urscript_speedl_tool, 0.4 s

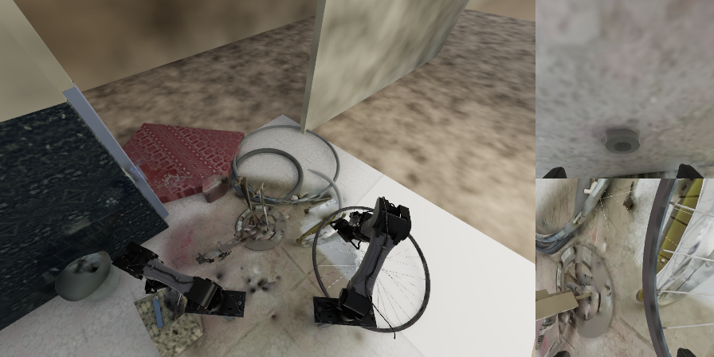R 350 1015 488, -38 74 56, 67 64 -39, 66. L -552 1233 244, 9 96 -25, 96 -1 28, 69. Camera 1276, 0 78 63, 100 0 0

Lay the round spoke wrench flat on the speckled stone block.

speedl(in_tool([0.000, 0.000, 0.000, 0.00, 0.00, 0.00]), a=5) # right
rq_move(71) # right
speedl(in_tool([-0.002, 0.002, 0.023, 0.00, 0.01, 0.00]), a=5) # left
rq_move(62) # left
